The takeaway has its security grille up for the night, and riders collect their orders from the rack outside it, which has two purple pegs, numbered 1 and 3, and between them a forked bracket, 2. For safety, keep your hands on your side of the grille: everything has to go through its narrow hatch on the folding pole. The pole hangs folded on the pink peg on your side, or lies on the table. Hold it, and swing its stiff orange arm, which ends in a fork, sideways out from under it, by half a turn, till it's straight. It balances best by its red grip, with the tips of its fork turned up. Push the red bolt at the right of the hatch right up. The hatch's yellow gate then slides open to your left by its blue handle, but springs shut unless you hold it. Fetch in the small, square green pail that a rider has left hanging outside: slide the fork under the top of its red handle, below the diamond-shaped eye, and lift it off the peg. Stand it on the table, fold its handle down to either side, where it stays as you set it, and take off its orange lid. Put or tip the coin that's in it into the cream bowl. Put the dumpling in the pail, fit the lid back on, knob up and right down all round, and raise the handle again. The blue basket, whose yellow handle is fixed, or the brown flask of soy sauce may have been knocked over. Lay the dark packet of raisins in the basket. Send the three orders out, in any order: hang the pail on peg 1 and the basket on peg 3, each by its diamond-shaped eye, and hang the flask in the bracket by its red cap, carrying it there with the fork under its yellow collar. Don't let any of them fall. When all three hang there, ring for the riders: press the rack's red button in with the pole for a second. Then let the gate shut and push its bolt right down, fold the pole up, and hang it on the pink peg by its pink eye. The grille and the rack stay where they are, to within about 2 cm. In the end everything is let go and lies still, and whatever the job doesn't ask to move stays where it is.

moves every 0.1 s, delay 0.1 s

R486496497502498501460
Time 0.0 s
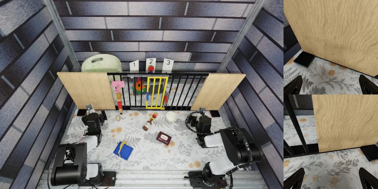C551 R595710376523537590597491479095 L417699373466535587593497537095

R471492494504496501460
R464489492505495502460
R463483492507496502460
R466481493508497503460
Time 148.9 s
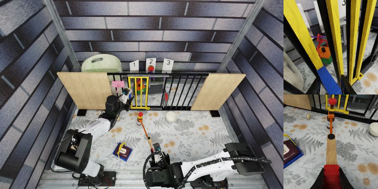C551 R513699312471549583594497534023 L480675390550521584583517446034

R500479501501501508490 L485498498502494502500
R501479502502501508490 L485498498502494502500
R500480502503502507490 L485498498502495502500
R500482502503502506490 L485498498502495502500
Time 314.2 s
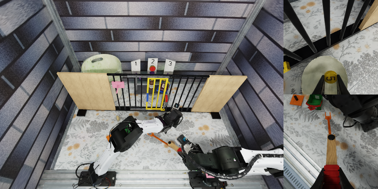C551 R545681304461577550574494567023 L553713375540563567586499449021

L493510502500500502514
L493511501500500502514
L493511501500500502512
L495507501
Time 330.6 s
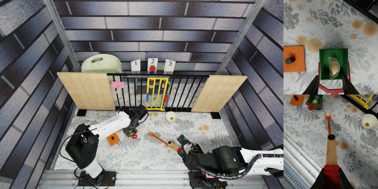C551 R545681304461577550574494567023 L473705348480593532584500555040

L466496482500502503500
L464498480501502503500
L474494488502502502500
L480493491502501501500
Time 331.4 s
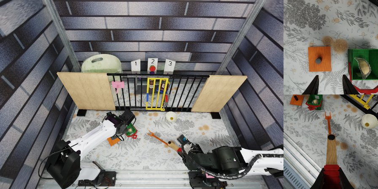C551 R545681304461577550574494567023 L458705339478592531583501555040

L486496496
L487496496
L487496496
L488496496502500501500
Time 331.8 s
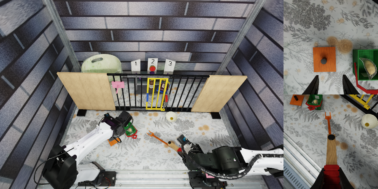C551 R545681304461577550574494567023 L455704337478592532583501555040

L489496496
L492496497
L494496499
L495497499
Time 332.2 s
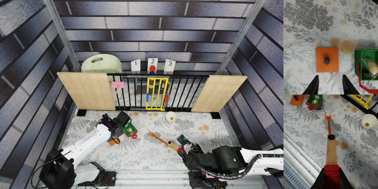C551 R545681304461577550574494567023 L453704337478592533583500556040

L495497499
L495497499
L495497499
L496498499
L497499500
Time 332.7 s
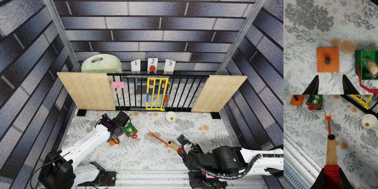C551 R545681304461577550574494567023 L453704336478592533583500555040

L498500500
hold
hold
hold
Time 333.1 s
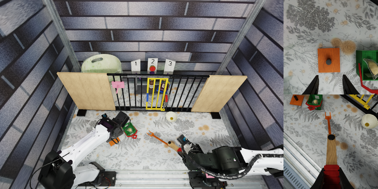C551 R545681304461577550574494567023 L452703336477592533583500555040

hold
hold
L515503504496499497500
L529505509492499494500
L539506512490498492500
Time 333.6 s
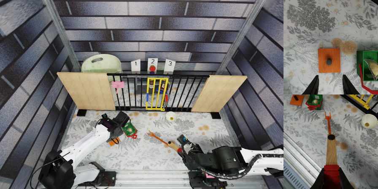C551 R545681304461577550574494567023 L452704336476592531583503556040

L548503517491499489500
L549501516492499489500
L545501515492499490500
L533501508494499492500
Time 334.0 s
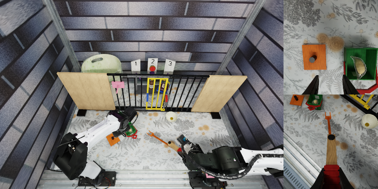C551 R545681304461577550574494567023 L465706343481596522583503556040

L527501505495499493500
L525501504495499494500
L527501507495499494500
L525501507496499495500
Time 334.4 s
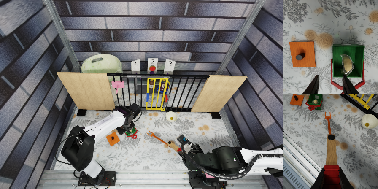C551 R545681304461577550574494567023 L470707345484597519583503556040

L522501504496499495500
L519500503496499496500
L519500502496499496500
L518500502496500496500
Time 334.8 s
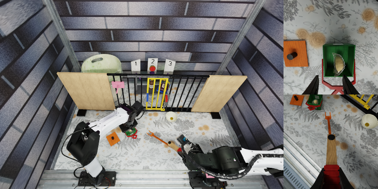C551 R545681304461577550574494567023 L473707348486597517583502556040

L518501502497500496500
L516501501497500496500
L514500500497500496500
L513500499497499496500
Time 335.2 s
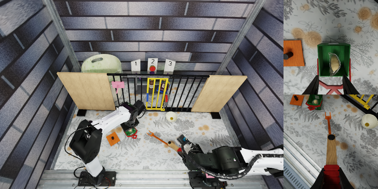C551 R545681304461577550574494567023 L476707349487598516583502556040

L512500499498499497500
L511500499498499497500
L510500499498500497500
L509500499498500497500
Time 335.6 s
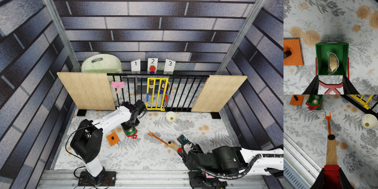C551 R545681304461577550574494567023 L477707349488598515583502556040

L505500499
L503500499
hold
hold
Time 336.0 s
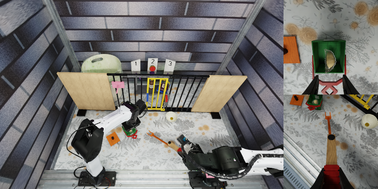C551 R545681304461577550574494567023 L479707349490599514583501556040

hold
hold
L500508503501500500496
L501515505502500500500
L499522505
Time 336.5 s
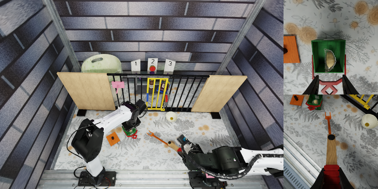C551 R545681304461577550574494567023 L479708349490599514583500556038

L496526502500500501500
L496520501
L496517503
L496516503
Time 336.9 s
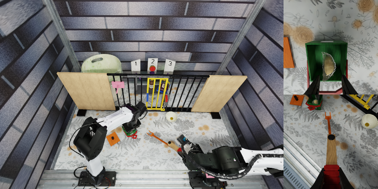C551 R545681304461577550574494567023 L479713349490599513583501556037

L495514501
L495514500
L495513501
L495514501
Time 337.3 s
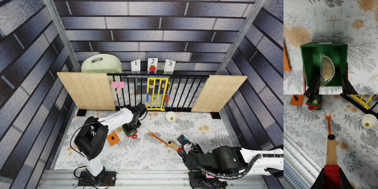C551 R545681304461577550574494567023 L479716350491599514583500556037

L494515501
L493515501
L493514501
L493511501
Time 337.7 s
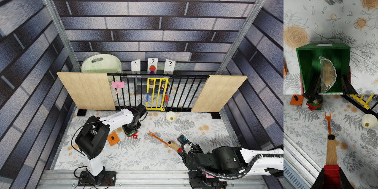C551 R545681304461577550574494567023 L479719350490599514583500556037

L494509501
L494507501
L493507501
L493507500
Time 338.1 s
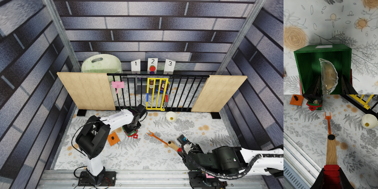C551 R545681304461577550574494567023 L479720350491599514583500556037

L493506500
L494505499
L496503500
L498501500
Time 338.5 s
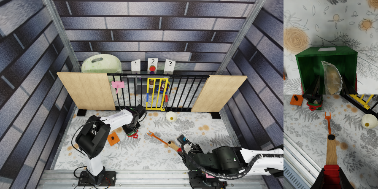C551 R545681304461577550574494567023 L478721350490599514583500556037

hold
L499500500500500501495
L499500500500500501495
L499500500500500501495
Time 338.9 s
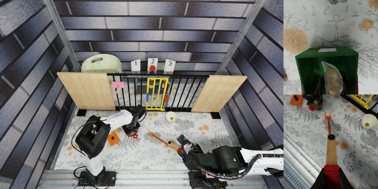C551 R545681304461577550574494567023 L478721350490599514583500556034

L499499500500500501495
L499499500500500501495
L499499500500500501495
L499499500500500500495
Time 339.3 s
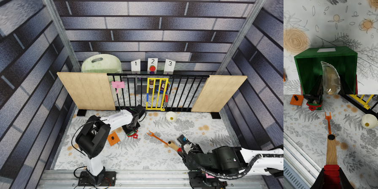C551 R545681304461577550574494567023 L478721350490599514583501556027

L500499500500500500495
L500500500500500500495
L500499500500500500495
L500499500500500500495
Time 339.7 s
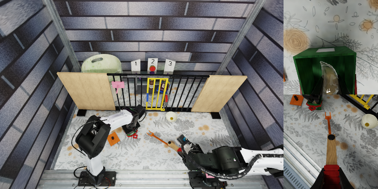C551 R545681304461577550574494567023 L478721350490598514583501556021

L500500500500500500495
L500500500500500500495
L500500500500500500495
L500499500500500500508
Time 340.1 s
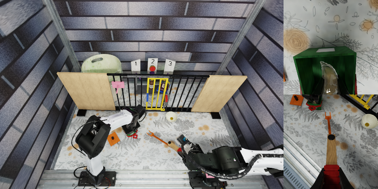C551 R545681304461577550574494567023 L478721350490598514583501556020

hold
hold
hold
L499499503500500500490
L497499505
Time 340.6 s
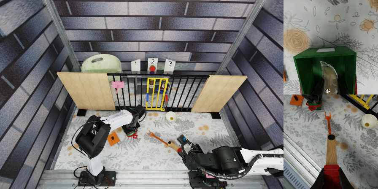C551 R545681304461577550574494567023 L478721350490598514583501555019

L496498511502500501490
L495497515504499501490
L496498515508499503490
L498498513510499504490
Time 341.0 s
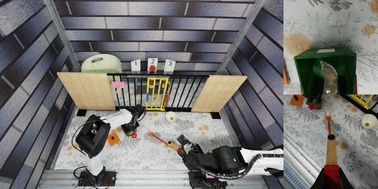C551 R545681304461577550574494567023 L475721352487598515583502556019

L500500511513499505490
L500501508514499506490
L501503502512500506490
L501503499511500505490
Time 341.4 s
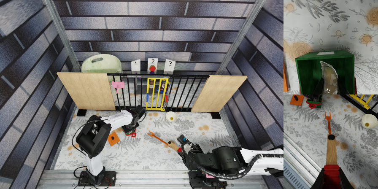C551 R545681304461577550574494567023 L474722354480595524583504555019

L501502499508499502490
L501502499505499500490
L502502498502499499518
L502502497501499498518
